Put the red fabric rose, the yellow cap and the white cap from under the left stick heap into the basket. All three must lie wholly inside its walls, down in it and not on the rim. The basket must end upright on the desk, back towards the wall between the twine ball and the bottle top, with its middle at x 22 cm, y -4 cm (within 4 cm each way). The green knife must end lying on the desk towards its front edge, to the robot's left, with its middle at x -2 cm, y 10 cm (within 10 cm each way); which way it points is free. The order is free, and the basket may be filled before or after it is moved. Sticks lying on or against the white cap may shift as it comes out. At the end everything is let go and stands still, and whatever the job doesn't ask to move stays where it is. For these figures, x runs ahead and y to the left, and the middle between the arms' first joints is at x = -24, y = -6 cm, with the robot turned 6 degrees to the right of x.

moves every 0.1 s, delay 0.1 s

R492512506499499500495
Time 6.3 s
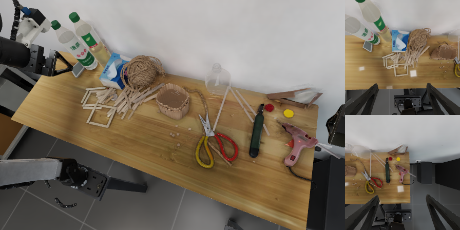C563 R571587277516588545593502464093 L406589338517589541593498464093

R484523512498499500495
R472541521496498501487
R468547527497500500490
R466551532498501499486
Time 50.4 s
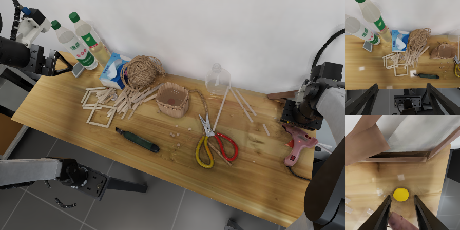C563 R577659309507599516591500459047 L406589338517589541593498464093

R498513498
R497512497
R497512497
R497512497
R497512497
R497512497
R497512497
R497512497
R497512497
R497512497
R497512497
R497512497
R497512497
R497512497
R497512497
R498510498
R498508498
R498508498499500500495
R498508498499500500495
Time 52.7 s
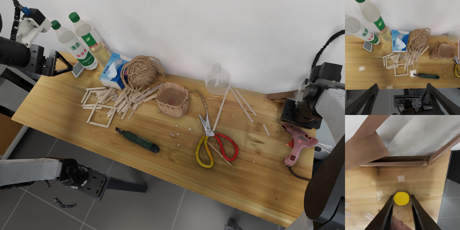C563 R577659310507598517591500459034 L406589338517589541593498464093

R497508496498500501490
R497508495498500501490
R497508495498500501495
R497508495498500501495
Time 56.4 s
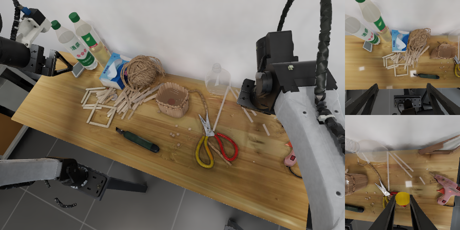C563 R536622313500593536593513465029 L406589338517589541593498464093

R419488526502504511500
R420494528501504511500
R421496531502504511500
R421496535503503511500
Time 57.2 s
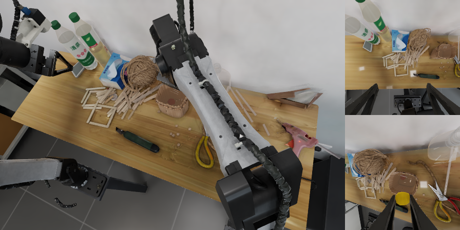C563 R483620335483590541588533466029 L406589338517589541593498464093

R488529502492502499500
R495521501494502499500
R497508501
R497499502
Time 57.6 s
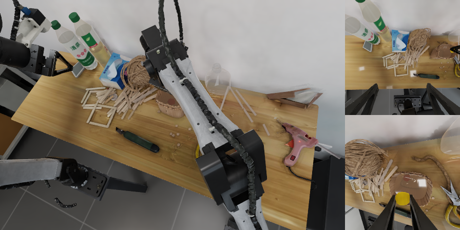C563 R478630336485593534588528462029 L406589338517589541593498464093

R497495502
R496495502
R496495502
R497495503
R497495503
R497495503
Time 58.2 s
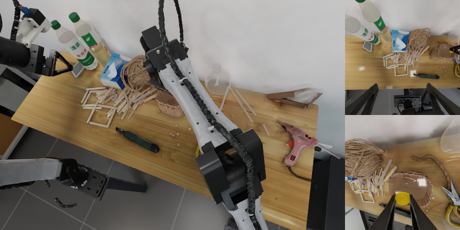C563 R478630336485593533588528461029 L406589338517589541593498464093

R496496502
R496496502
R497496502
R497496503
R497496502
R497496502
R494509508500499500500
R492521514498499499500
R491534514496499498500
R493544509493499497500
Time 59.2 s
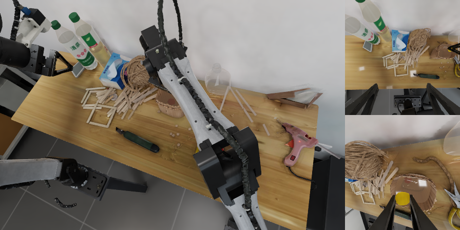C563 R477633339485593533588528461029 L406589338517589541593498464093

R497539501492499497500
R498528501494499497500
R498516500497499499500
R498510500498499499500
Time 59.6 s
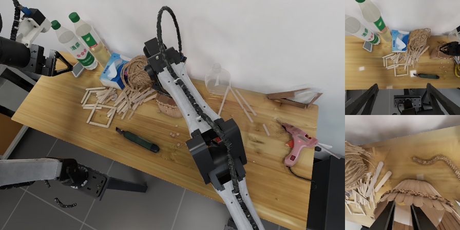C563 R476647340489596524589521459029 L406589338517589541593498464093

R498508499
R498509499
R498508499
R499507499
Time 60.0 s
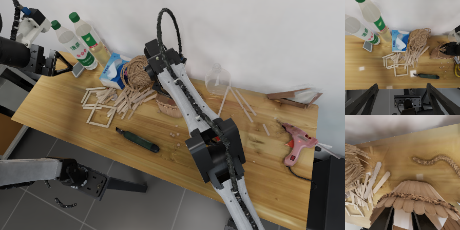C563 R476648340489597524589520459029 L406589338517589541593498464093

R498505500
R498502501
R497502502
R497502502
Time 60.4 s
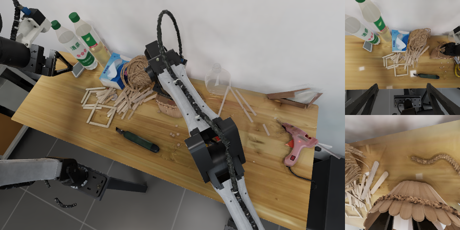C563 R476649339489597523589519459029 L406589338517589541593498464093

R497501502
R498502502
R498501502
R497501502
R497501502
R497501502
R497501502
R497501502500499500514
R498501502500499500510
R499501501500500500506
hold
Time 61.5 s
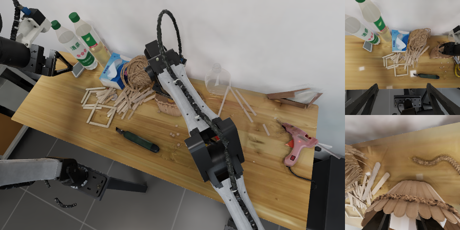C563 R476649340489597523589520459040 L406589338517589541593498464093

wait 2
R499483500503499501500
R499465501506499503500
R500436500512500506500
R502407499518500508500
R519400484519494506500 L501508502498493499500
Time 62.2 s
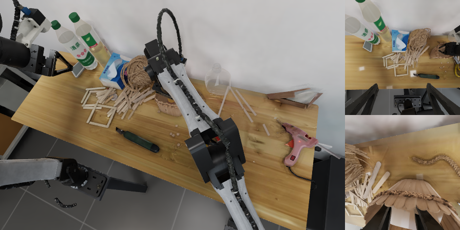C563 R476645339488596525589521459040 L406589338517589541593498464093

R536406472519489502500 L502517505495486497500
R555435457514482495500 L503530509492474496488
R564457456512478490500 L505538512490466495488
R567472454510474487500 L505543516489459494486
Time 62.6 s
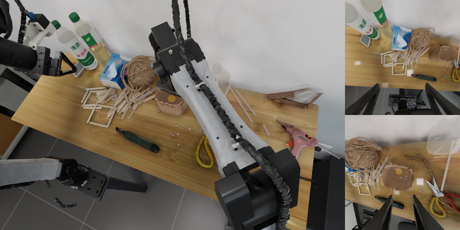C563 R489621327485592535592526470040 L406595338515592537597494477085

R565476452510472485500 L504544518489455493492
R561478453510471485500 L503544519489453493488
R558479454510471486500 L504543518489453494492
R545490464509474488500 L504544517489453494488
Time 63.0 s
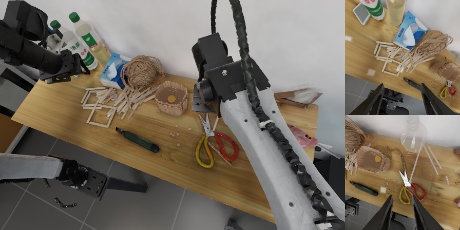C563 R511617309491593536599513492040 L408609342507596528598488518069

R535501472508477489500 L504545515489453494492
R518510486506481492500 L503546512488453494488
R507512496506485494500 L504546511488454494491
R500504504506490497500 L503547509488454495488
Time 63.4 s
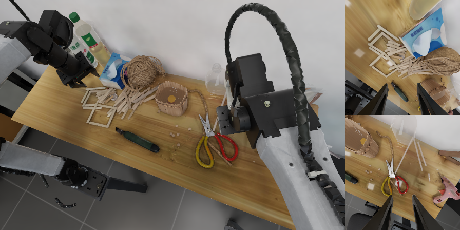C563 R523620299494593536599502511040 L410623346503599517579488560054

R499496505507493499500 L503547506487455494492
R499490506507496500500 L501549502490467495495
R499490504506497500500 L501549499494479497500
R499491502505498501500 L499541498497488499500
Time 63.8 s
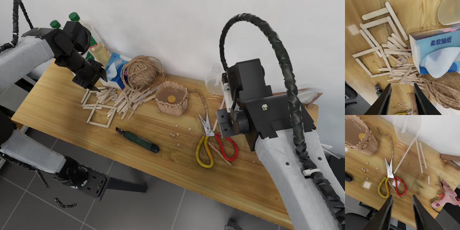C563 R523622300494592538599500517040 L411640348503600507550493586043

R499491501504498501500 L499531500499493500500
R499492501504499501500 L499518503500495500500
R499492501504499501500 L498511501499497500500
R499492501504499501500 L498508498498498500500
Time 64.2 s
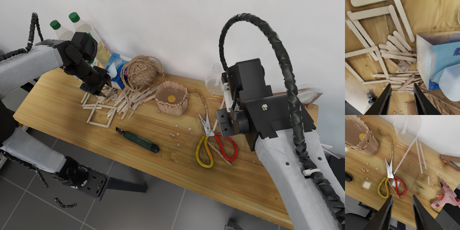C563 R523622300494592538599499517040 L412646349504600509546491588043

R499492501504499501500 L497508495496498501500
R499492501504499501500 L496508493496498501500
R499492500504499501500 L496508493495498501500
R499494500503499501500 L496508493495498501500
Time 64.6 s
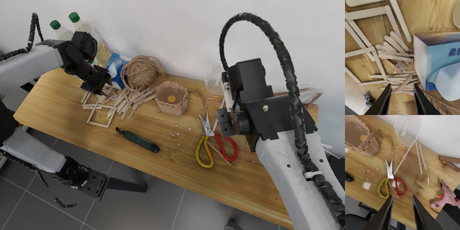C563 R523621300494591540598499517040 L412646350504599510546489588043

R500498500 L496507493495498501500
L496507493495498501500
L496507493495498502500
L496507493495498502500
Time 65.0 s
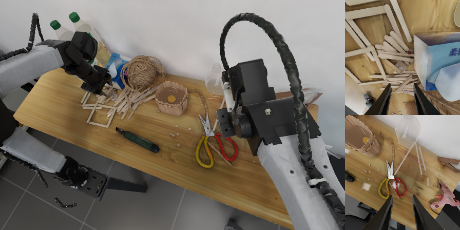C563 R523620300493591541598499518040 L412646350505599509546490588043

L495507493495498502500
L496506493496499502500
L496506493496499501500
L495506493496499502500
L496506493496499502500
L496517494496499502500
L496529495496499502500
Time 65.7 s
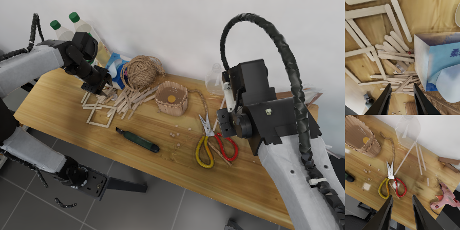C563 R523620300493591541598500518040 L412647350505599509545490588043

L495535494495499502500
L496534495496499502500
L496526497
L496520498
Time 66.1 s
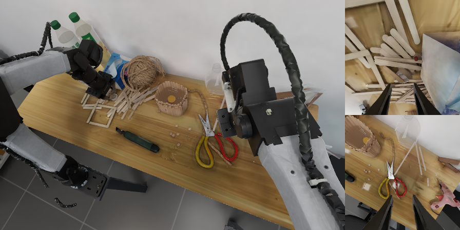C563 R523620300493591541598500518040 L412655349504600507545492589043

L496517497
L496515496497499501500
L496514494496499501500
L495513493496499501500
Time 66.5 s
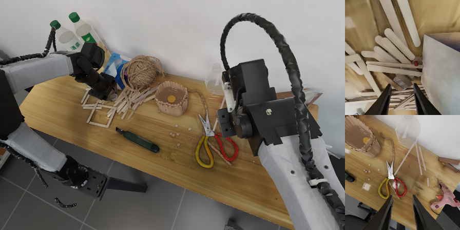C563 R523620300493591541598500518040 L412658350505599509545490589043

L495511492496499502500
L495510491496499502500
L495509492495499502495
L495509491495499502495
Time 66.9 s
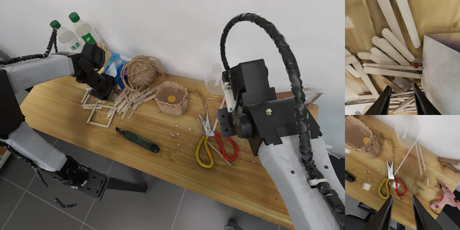C563 R523620300493591541598500518040 L412659350505599510545489588041

L495508491495499502490
L495507491495499502490
L495507491495499502490
L495507491495499502490
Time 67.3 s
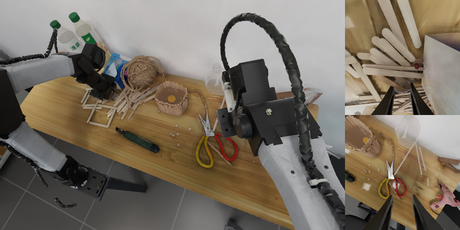C563 R523620300493591541598500518040 L412659350505599509545490589030

L495507491495499502490
L495507491495499502495
L495507492496499502495
L497503492497500501495
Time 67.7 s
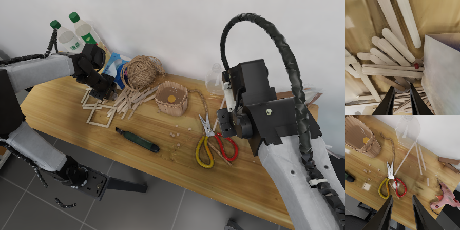C563 R523620300493591541598500518040 L412659350505599509545490589030

L500498492499500501505
L504495492500502501500
L508491492501503500500
L509487492502504500500
L512483492504505499500
L510468494509504498500
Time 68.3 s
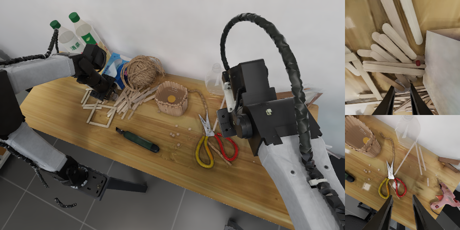C563 R523620300493591541598500518040 L413659349505600509547490588030

L506455495514502496500
L503440495520501494500
L502433494523501493500
L502442494520501494500
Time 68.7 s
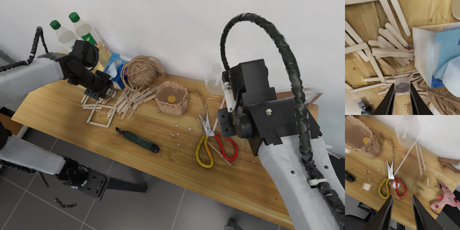C563 R523620300493591541598500518040 L414643347510596525548473584030

L502454496516501495500
L503491497504501499500
L503520496493501502500
L503523496492501503500
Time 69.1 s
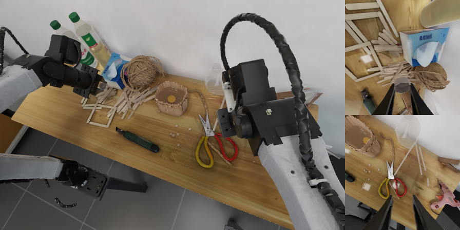C563 R523620300493591541598500518040 L414635347513593535547463581030

L503515497495501502500
L503500499
L503495501
L503495501
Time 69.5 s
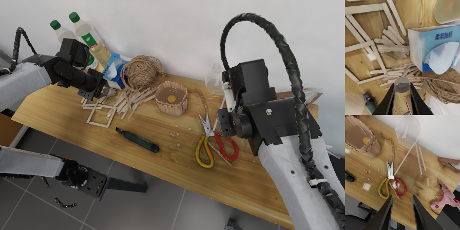C563 R523620300493591541598500518040 L414641346510596527547471583030

L503495501
L503495501
L503495501
L502495501
L501495501
L500495501
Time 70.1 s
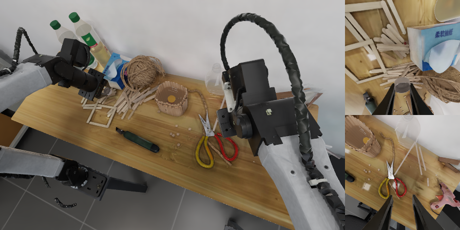C563 R523620300493591541598500518040 L415641345511596527548471583030

L500495501
L500495501
L500495501
L500496501
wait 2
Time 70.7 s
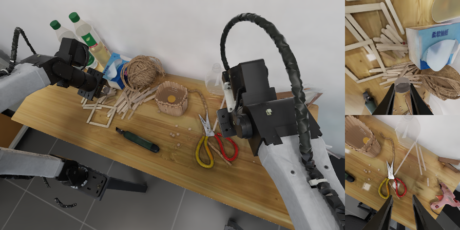C563 R523620300493591541598500518040 L415639346511595529548469582030

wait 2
L505490497502508501500
L511479493503515503500
L524466487504527505500
L535456484506535507500
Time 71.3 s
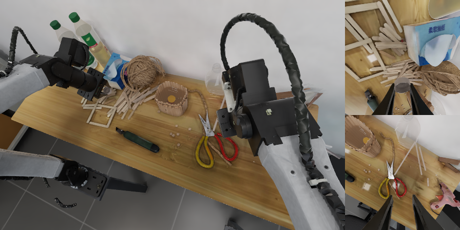C563 R523620300493591541598500518040 L417637344512595530554469578030

L545456482506541508500
L548463478506542509500
L550472478505542511500
L552479481505542511500
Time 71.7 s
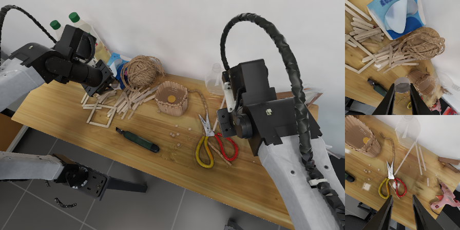C563 R523620300493591541598500518040 L436622338521593532585467541030

L555487488505542512500
L557494494505542512500
L559499499505543512500
L561501503506543512500
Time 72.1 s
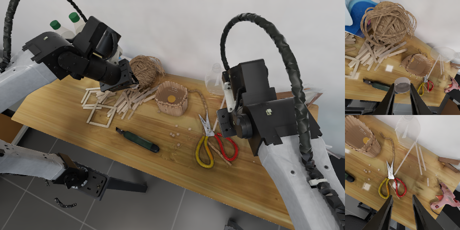C563 R523620300493591541598500518040 L456617335525593527597474499030

L562505506506542511500
L561510507506541511500
L544524506502529510500
L527536505499518509500
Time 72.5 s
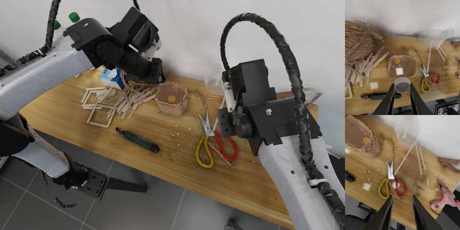C563 R523620300493591541598500518040 L477619337527594523591483461030

L511536503497509508500
L506529504497505505500
L506519504499503502500
L505513503499503501500
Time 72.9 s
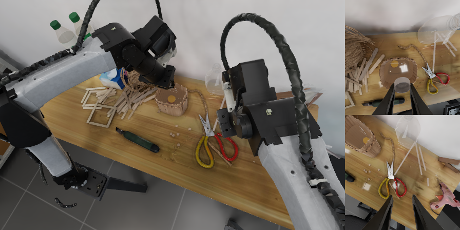C563 R523620300493591541598500518040 L479627337522596519589488456030

L504510503
L504510502
L504510502
L504510502
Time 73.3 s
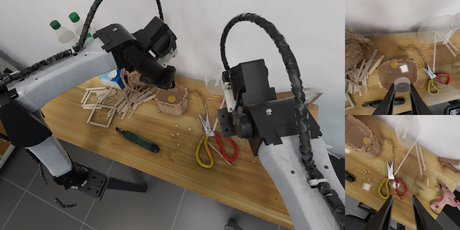C563 R523620300493591541598500518040 L479627337522596519589488456030

L504510502
L504510502
L504510502
L504510502
L503508502
L503504501
L502500501
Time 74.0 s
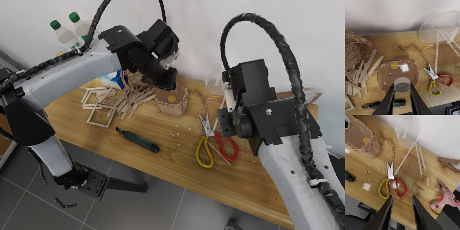C563 R523620300493591541598500518040 L480630337521596518588489455030

L502498501
L502498501
L501498500
L501498501
L502498501
L502498500
L501498500
L501498501
L501498501
L502513502497500502500
L502527504495500505500
L502539504493500508500
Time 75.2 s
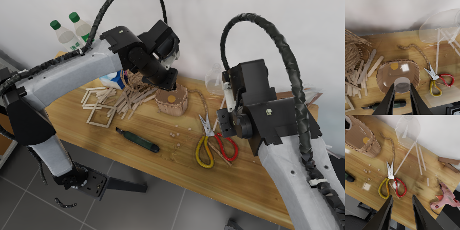C563 R523620300493591541598500518040 L480634338519597516588491454030

L501543503492499509500
L500533502494499507500
L499524501495499505500
L498515500497499503500
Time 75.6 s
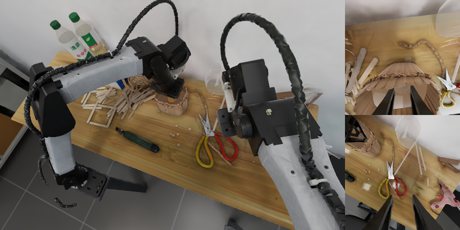C563 R523620300493591541598500518040 L480648337508599508589496455030

L498510501497499502500
L499507501
L499507501498499502500
L500504500
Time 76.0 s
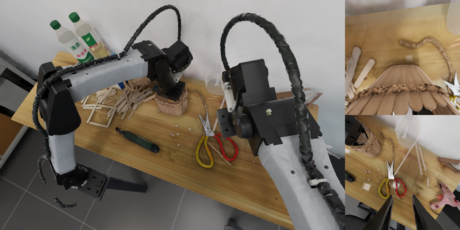C563 R523620300493591541598500518040 L479651337506600507589498455030

hold
L499498502
L499497502
L499498501
